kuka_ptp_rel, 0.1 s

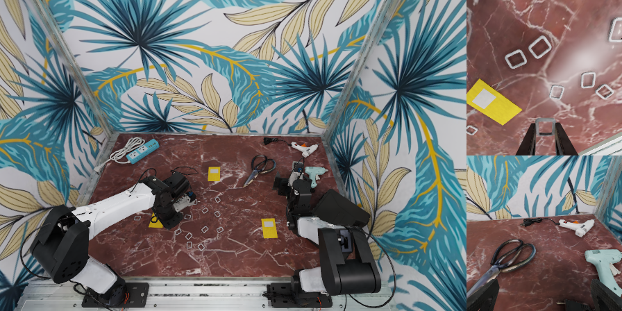R joints 3 81 24 41 8 3, 395 -306 133, 96 -8 -28, -9 -100 -2, 92. L joints -35 90 62 -60 -1 11, 223 150 69, 2 0 -100, -72 -69 -2, 18. Camera -116 -59 882, 63 -2 -77, 0 -100 2

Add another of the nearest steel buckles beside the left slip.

L: PTP_REL {A1 4.11, A2 0.20, A3 0.04, A4 -0.21, A5 0.03, A6 -1.15}
L: GRIP(0.0)
